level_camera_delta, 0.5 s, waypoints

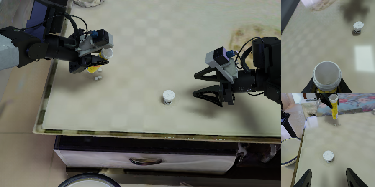R 152 619 453, -92 36 17, 19 2 98, 59. L -101 594 530, 75 59 31, 11 35 -93, 31. Camera 718, 0 82 57, 100 0 0

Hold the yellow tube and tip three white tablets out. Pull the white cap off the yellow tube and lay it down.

R500499499500499500501 L530470450472498449469
